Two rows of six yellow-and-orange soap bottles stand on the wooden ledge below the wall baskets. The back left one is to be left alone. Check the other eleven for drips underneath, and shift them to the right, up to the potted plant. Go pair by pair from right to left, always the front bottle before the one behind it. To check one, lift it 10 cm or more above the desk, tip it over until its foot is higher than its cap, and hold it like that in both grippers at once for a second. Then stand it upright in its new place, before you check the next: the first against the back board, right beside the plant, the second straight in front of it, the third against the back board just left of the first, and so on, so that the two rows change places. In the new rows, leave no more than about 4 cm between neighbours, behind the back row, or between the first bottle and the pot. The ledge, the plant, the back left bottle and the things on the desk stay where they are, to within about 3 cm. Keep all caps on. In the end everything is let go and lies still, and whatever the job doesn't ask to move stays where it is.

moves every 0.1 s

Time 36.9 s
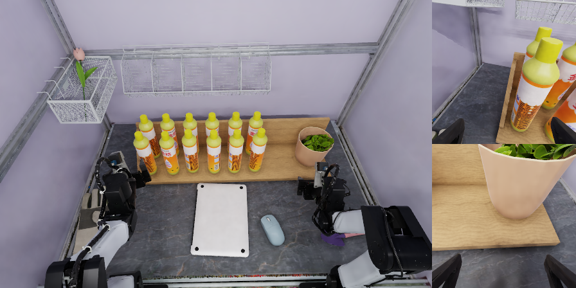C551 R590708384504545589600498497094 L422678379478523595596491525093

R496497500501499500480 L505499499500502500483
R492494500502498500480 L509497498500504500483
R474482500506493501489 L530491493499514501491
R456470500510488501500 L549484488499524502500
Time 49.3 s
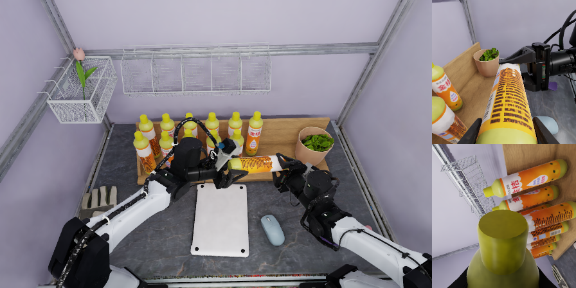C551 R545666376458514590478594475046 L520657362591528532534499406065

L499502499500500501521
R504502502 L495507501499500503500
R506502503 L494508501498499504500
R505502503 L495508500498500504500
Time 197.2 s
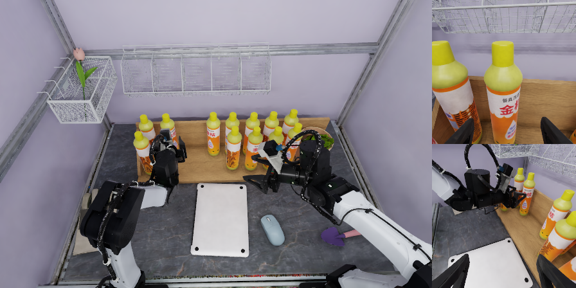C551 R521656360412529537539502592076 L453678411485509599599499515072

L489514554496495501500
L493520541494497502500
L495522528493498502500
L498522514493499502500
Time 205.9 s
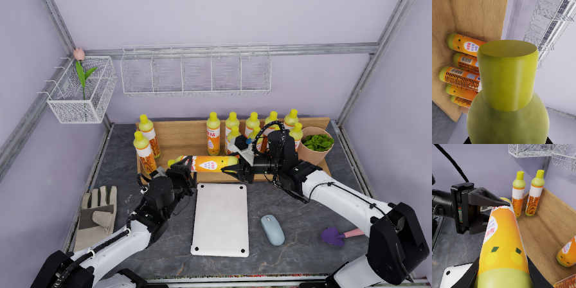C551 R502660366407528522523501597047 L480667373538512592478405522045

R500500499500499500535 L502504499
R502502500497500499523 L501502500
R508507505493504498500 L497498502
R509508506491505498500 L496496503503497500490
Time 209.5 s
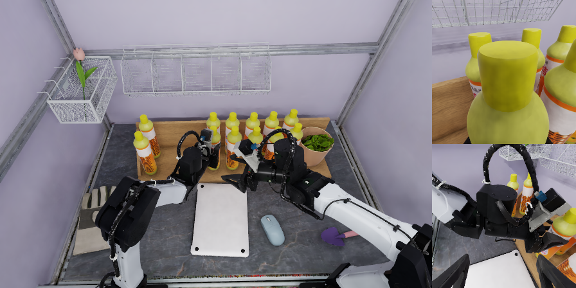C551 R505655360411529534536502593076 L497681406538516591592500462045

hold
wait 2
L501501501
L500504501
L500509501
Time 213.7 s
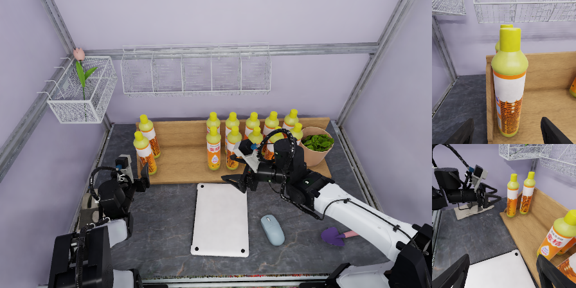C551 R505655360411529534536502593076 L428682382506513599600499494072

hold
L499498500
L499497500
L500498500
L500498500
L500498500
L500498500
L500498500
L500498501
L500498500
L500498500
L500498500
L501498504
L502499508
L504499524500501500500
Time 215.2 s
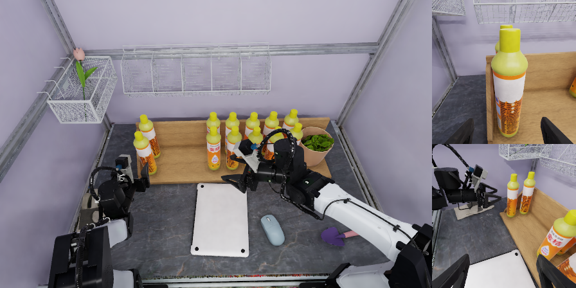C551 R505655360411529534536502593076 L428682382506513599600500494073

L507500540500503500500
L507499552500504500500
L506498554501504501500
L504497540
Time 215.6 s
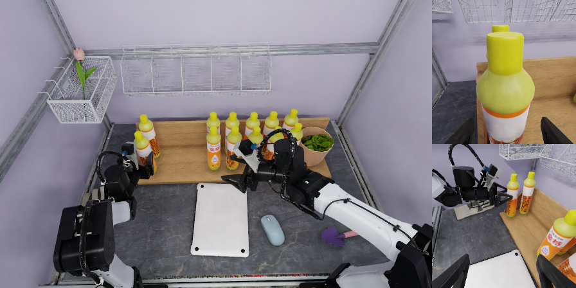C551 R505655360411529534536502593076 L430682396511513599599499489073

L503499528
L502501514
L501502509
L500503507
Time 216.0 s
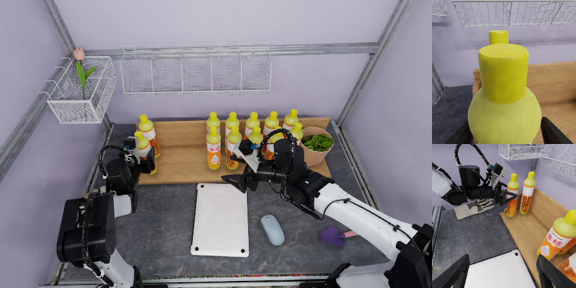C551 R505655360411529534536502593076 L431681400512512599599500488073

L500503507
L500503507499500500460
L500503507499500500460
L501503505499500500460
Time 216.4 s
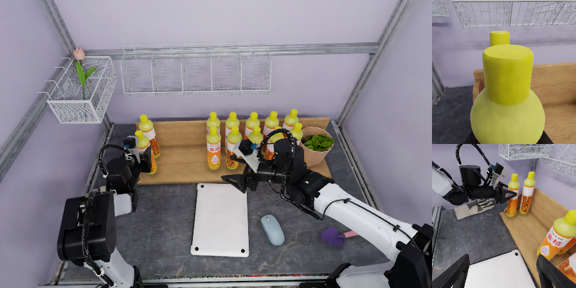C551 R505655360411529534536502593076 L431681401511512599599499489046

L500503503499500500460
L500501502500500500460
L500499501500500500460
L500484500502500500490
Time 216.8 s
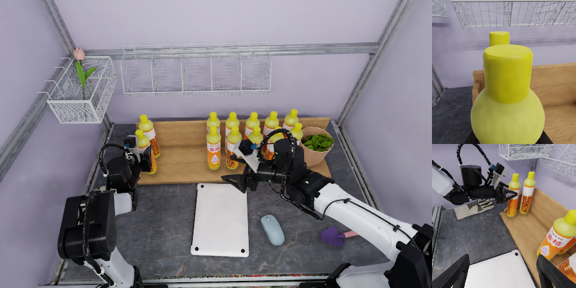C551 R505655360411529534536502593076 L431681402511512599599499488046

L500470500503500500490
L500462499503500500490
L500455497504500500490
L500456485506500499490
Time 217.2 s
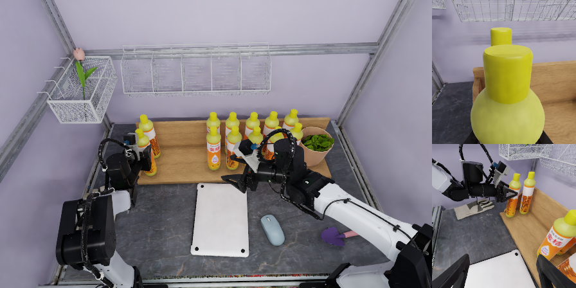C551 R505655360411529534536502593076 L430681401511519597599498489046

L499456475509500497490
L509455455510501485490
L521455439509503472490
L543454433505505455490
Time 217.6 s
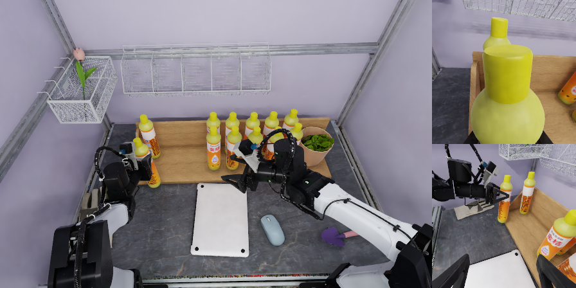C551 R505655360411529534536502593076 L434680387513524596598482492046

L562452436502508443490
L576455454497509435490
L577463468491508431490
L555472485485501430490
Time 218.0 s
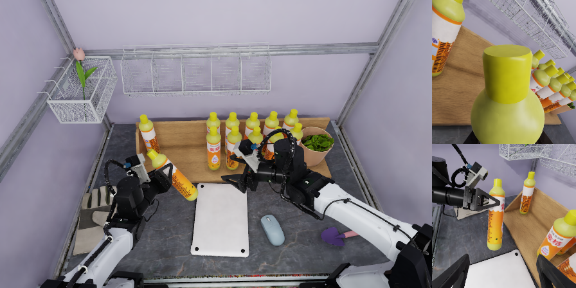C551 R505655360411529534536502593076 L460674372536521591571431487046

L535476494481495430490
L512471501481489429490
L500466505482485429490
L496461506488486437490
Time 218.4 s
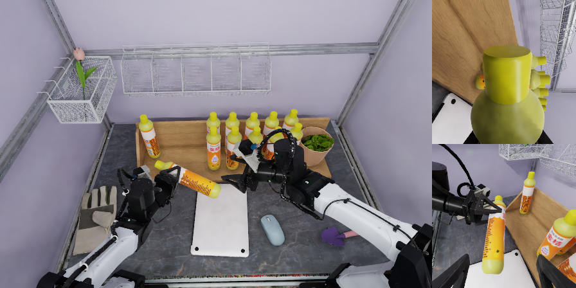C551 R505655360411529534536502593076 L466678370539526588527405516046

L498458505493488445490
L500457504501492460490
L500457504506495473490
L501457504510498482490
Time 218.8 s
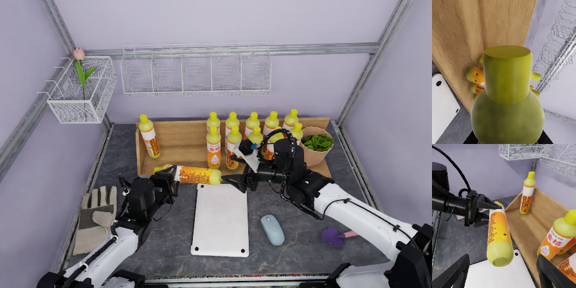C551 R505655360411529534536502593076 L465678371537527589488406533046

L501457503512499487490
L501457503513500490490
L501457503514500491490
L501457503514500492490
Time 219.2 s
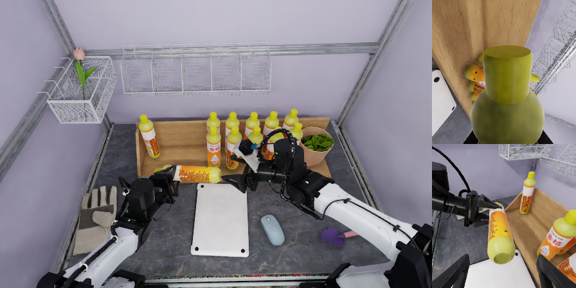C551 R505655360411529534536502593076 L465678371537526589482408534046

L502459503515501494490
L502462504514501495490
L502469504512501497490
L501479503508500498490
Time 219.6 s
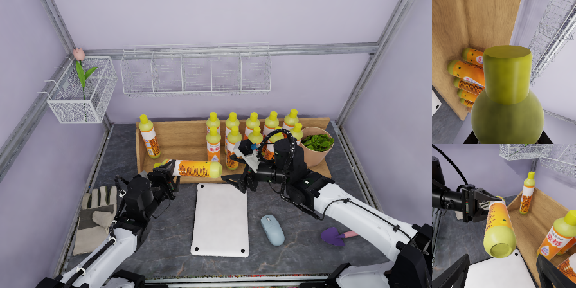C551 R505655360411529534536502593076 L466670371539516591478406526046

L500488501505500499490
L499496500
hold
L499503500
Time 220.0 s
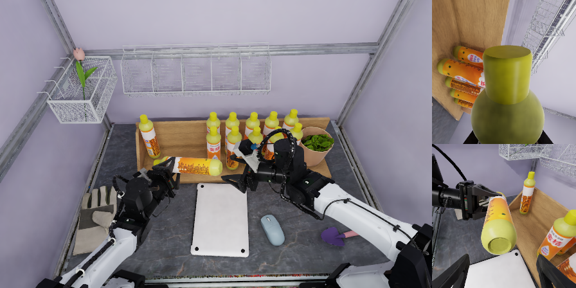C551 R505655360411529534536502593076 L466667372539512591477405522046

L499504500
L499504500
R496499500 L499504500
R492499500 L499503500
R478501503501498500500 L499503500
R466503507501497500500 L499503500
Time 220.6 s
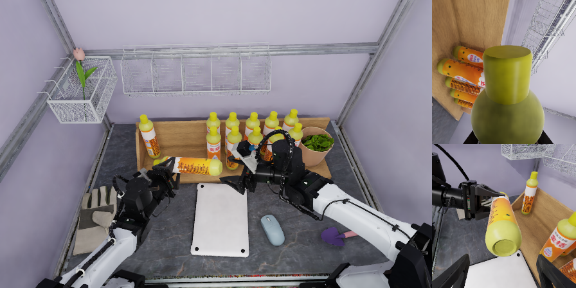C551 R502656359410530531533502594076 L466667372539512591477405522046

R457506514501497500500 L499503500
R455506519502498501500 L499503500
R466501517502499502500 L500503500
R476496514503500503500 L500503500
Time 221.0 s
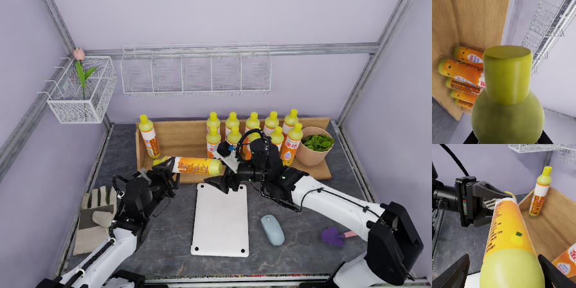C551 R491661361409533526529503596076 L466667372539512591477405522046

R486491510503501503460 L500503500
R490489508503502503460 L500503500
R491491507503502503476 L500503500
R491491504502500503491 L500503500
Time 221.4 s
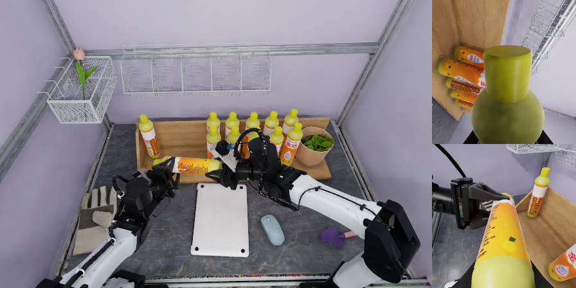C551 R490661363410532528530503595042 L466667372539512591477405522046

R491491505502500503492 L500503500
R491491505502500503493 L500503500
R491491504502500503493 L500503500
R494491503502501503490 L501503500
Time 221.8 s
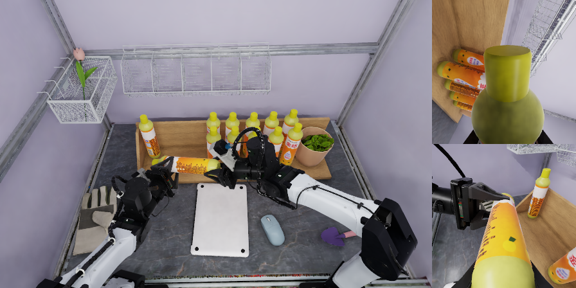C551 R489661363409532527530502596041 L464667372537512592477405522046

R496491502502501503490 L503503499
R497492502502501503490 L504503499
R497492502502501503490 L504503498
R498492502501501503490 L504503498
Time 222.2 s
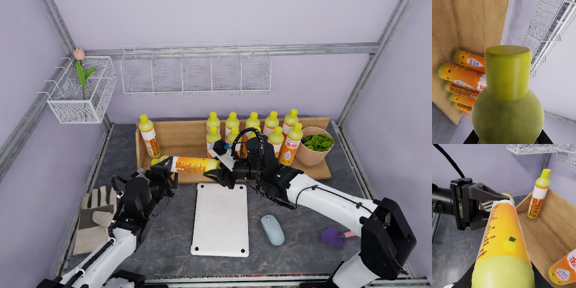C551 R489661363409532528530502595041 L464667372536512592477405521046

R498492502 L505503498
R498492502 L505503498
R499492502 L505502498
R499491502 L505502498
R499491502 L506503498499503501490
R499491502 L506502498499503501490
R499492502 L505502498
R499492502 L505503498499503501490
R499491502 L506502498499503501490
R499491502 L506502498499503501490
R499491502 L506502498499503501490
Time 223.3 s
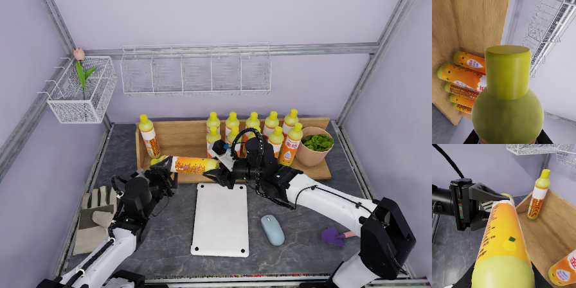C551 R488661363409532528530502595041 L464667372535512593476405521046

R500491502501500502536 L506502498499503501490
R500491502501500502536 L506502498499503501490
R501495501502500501523 L505502498499503501490
R505511499499500497500
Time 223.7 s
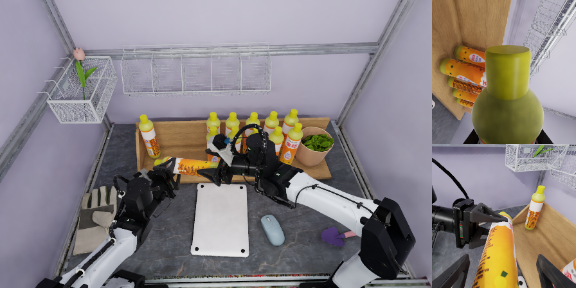C551 R486654365407524530531500595076 L466668371540513591478405523046

R506520497497500494500 L496500502
R506520497497500494500 L496499502
R508519496497500494500 L496498502
R510515496497500495500 L497498502
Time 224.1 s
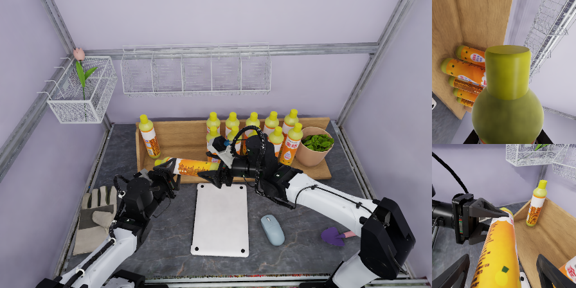C551 R487657364408527529530502595076 L466668371540514591479405524046

R525503492499500497500 L497498501505499509490
R540490488 L496498502509500519490
R565482485502505501500 L495498501517502535490
R580477483503510502500 L495498501522502548490
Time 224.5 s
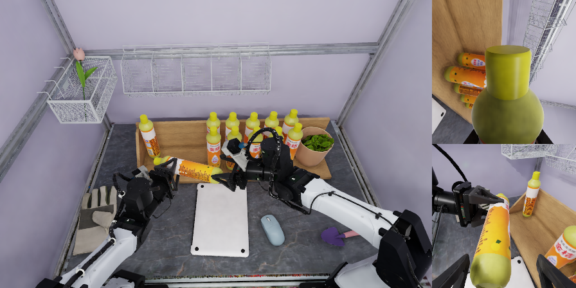C551 R501656362410529533535502593076 L466668371539514591498401516046

R587487486502518503500 L494498501526503557490
R586497491502525503500 L493498501529503562490
R582508498501530503500 L494499504530503565490
R581512504499534503500 L495499507530502567490
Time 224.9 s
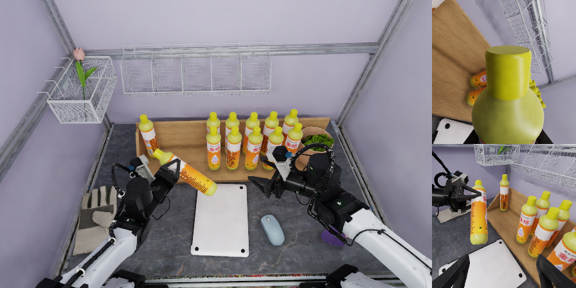C551 R529654358421523557558499581076 L466668372538513592553416490046

R582511508500537503500 L499502523530501568490
R584509508500538503500 L503504537530501569490
R574509507500533503500 L508500553528500563490
R564510506499529502500 L512488560529501557490
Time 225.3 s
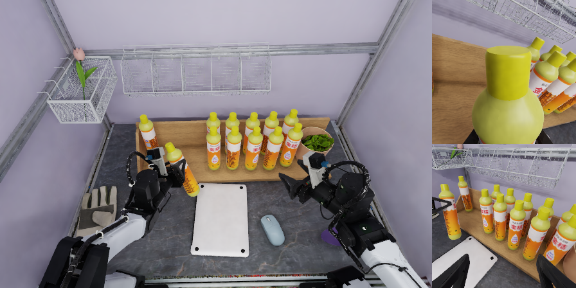C551 R554654360446517582583499555076 L466678384532521592591466476046

R540510504498519502500 L515476563527501540490
R523508502498511501500 L515471563524500526490
R510507502498505501500 L516476562518499514490
R506506502498503500500 L518483561513498508490
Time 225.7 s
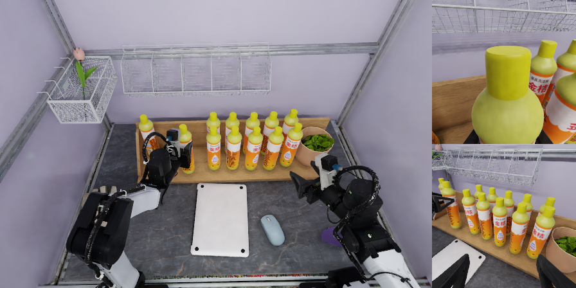C551 R561655360455516588589500546076 L471676405530514594596495471046

R504504501498502500500 L518488556510499504490
R504503501 L518491551507499503490
R504503501 L512497535506499502490
R504503501 L508503521505499502490
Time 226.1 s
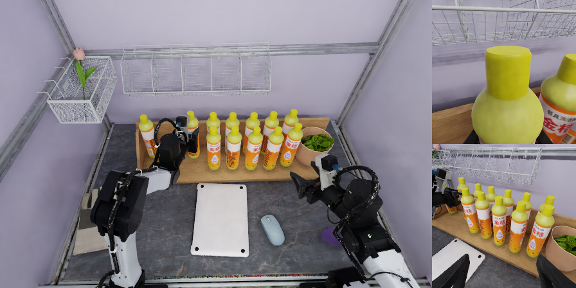C551 R562656360456517588589500545076 L475677421529511595596498471046

R503502501 L505507508504499502490
R502502500 L504506503504500502490
R501501500 L504498502505500501490
L503492501505500501490
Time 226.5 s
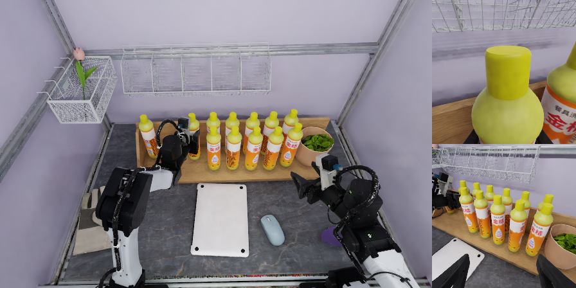C551 R562656360456518588590500544076 L476681422529512595596498471046

L503492500505499501490
L502492500505499501490
L502492500505499501490
L503492500505500501490
L502493500504500501490
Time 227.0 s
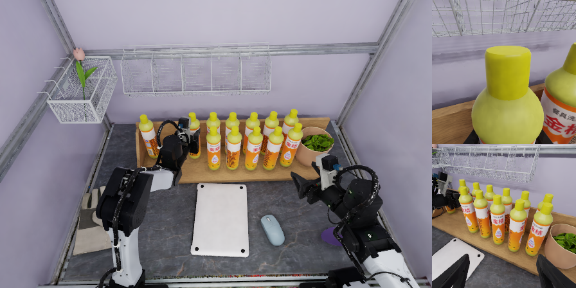C551 R562656360457518588590500544076 L476679422529510595596499471046

L501496500
hold
hold
hold
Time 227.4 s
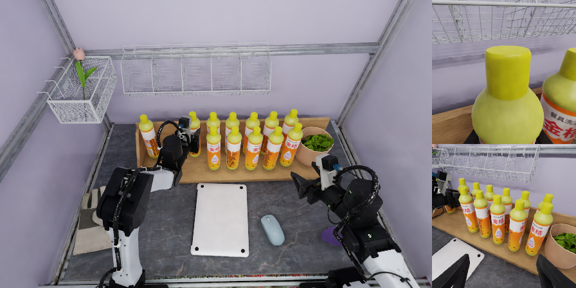C551 R562656360457518588590500544076 L476678422529508595596500471046

hold
L500502500
L500504500
L500507500
L500512500
L500515499
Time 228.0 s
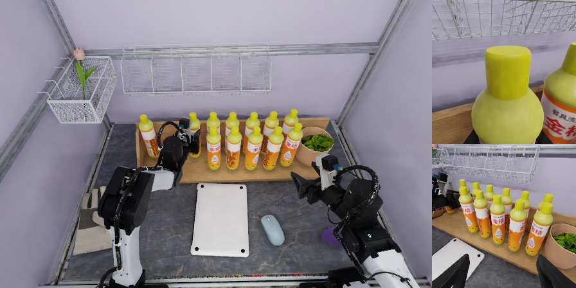C551 R562656360457518588590500544076 L477680423529508595596500471046

L500512499500500500521
L500509498499500500521
L500509497498500500519
L500523497492500502500
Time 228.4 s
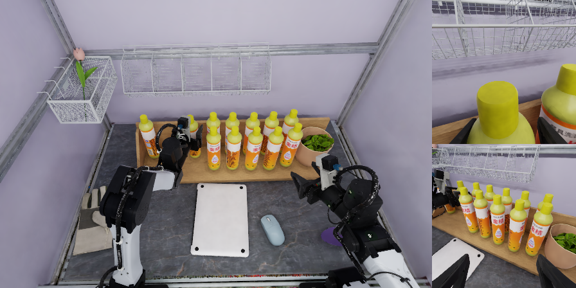C551 R562656360457518588590500544076 L477674423529496596596501471065

L499533495488500503500
L499537493486500504500
L494535477485500504500
L489533460485500504500
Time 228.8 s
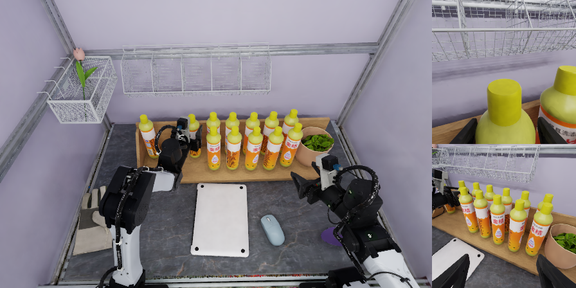C551 R562656360457518588590500544076 L476675420529497596596501471065

L482527438486500504500
L478515428489500503500
L476511422490500502528
L475513422490500502528
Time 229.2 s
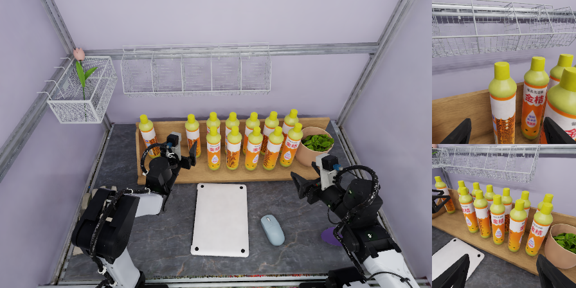C551 R562656360457518588590500544076 L470670397529496596596501471086

L475519425489500503514
L476525427487500503500
L480533445484500504500
L484542461481499505500
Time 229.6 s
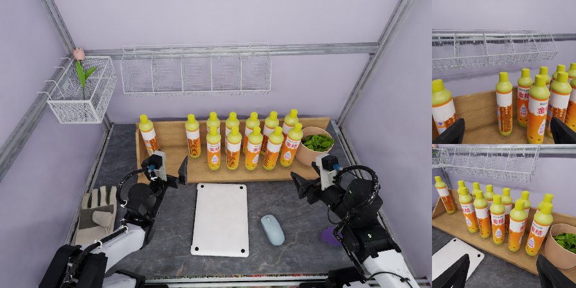C551 R562656360457518588590500544076 L463659375529486595596501471093

L492554482478500505500
L496564493476500506500
L498564499476500506500
L498560499478500505500
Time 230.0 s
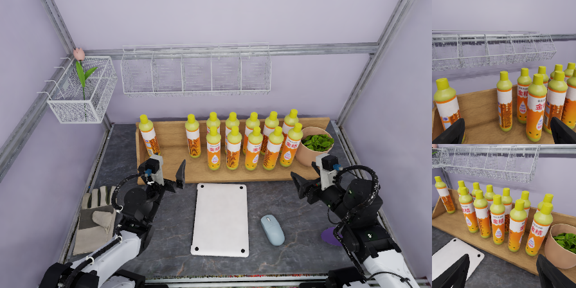C551 R562656360457518588590500544076 L462660372528488595596501471093

L497557499479500505500
L497556499479500505500
L498551499480500505500
L500540499484501504500
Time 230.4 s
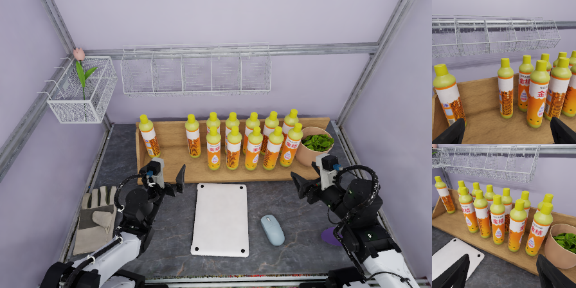C551 R562656360457518588590500544076 L461667372528498596596501472093

L501530499488501503500
L501522499491501502500
L501515500493500501500
L500508500496500500500
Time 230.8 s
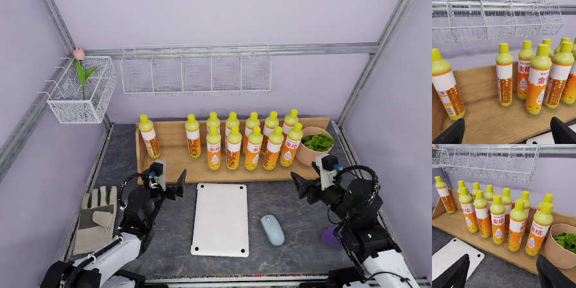C551 R562656360457518588590500544076 L462674372529506596596501471093

L500503500
hold
L500498500
L500497500
L500497500
L500497500
L500497500
L500497500
L500497500
L500497500
L500497500
L500497500
L500497500
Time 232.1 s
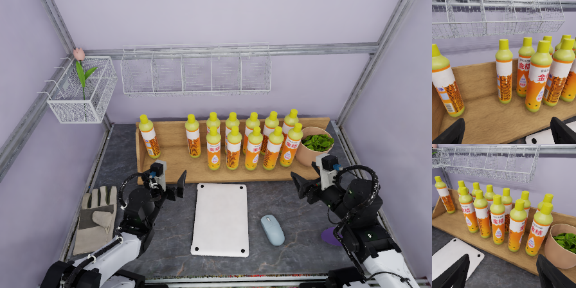C551 R562656360457518588590500544076 L462674372529508595596500471093

L500498500
hold
hold
hold
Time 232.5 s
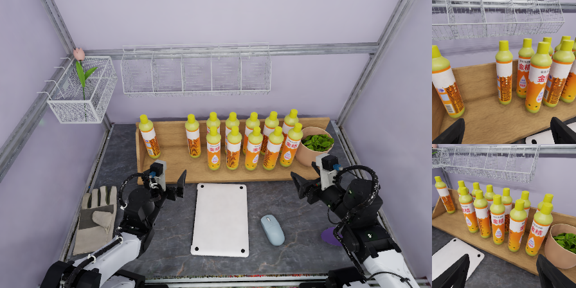C551 R562656360457518588590500544076 L462674372529507596596500471093

hold
hold
hold
hold
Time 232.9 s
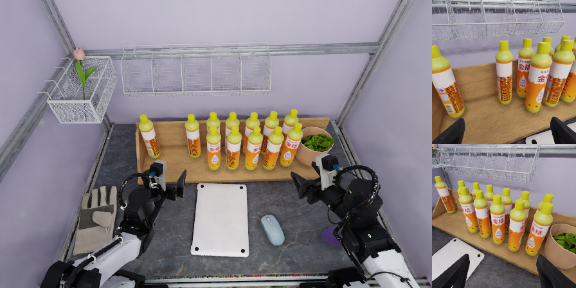C551 R562656360457518588590500544076 L462674372529507596596500471093

hold
hold
hold
hold
